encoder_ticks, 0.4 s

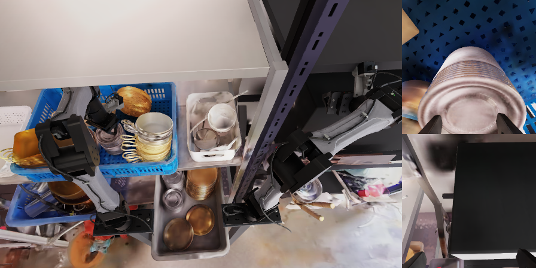R joints -65 90 97 -62 -49 -49, 270 -505 773, 84 -1 -54, -1 -100 1, 92. L joints 11 102 86 -73 1 42, 325 294 579, 1 0 -100, -51 -86 -1, 57. Camera -175 -36 1307, 53 -3 -85, -7 -100 0
1305,3070,3149,1338,1491,1487,92,2174,3208,3029,1219,2061,2520,57

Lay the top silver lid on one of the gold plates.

1305,3070,3149,1338,1491,1487,92,2174,3212,3027,1211,2059,2513,58
